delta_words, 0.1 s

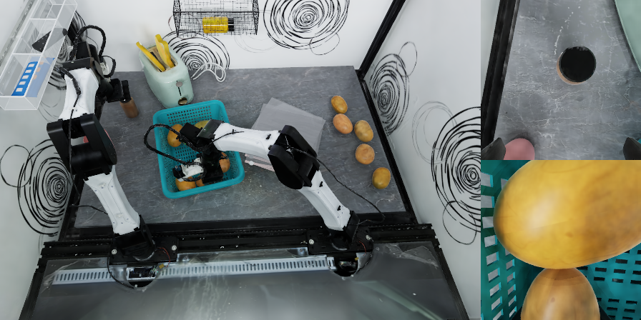R -106 869 418, -16 98 -13, -32 8 95, 50. L -431 733 655, -11 91 41, 97 0 26, 91. Camera 901, 1 87 49, 100 -1 0

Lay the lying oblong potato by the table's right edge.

R up 7 away 1 tipaway 0 close 33 L right 0 tipaway 0
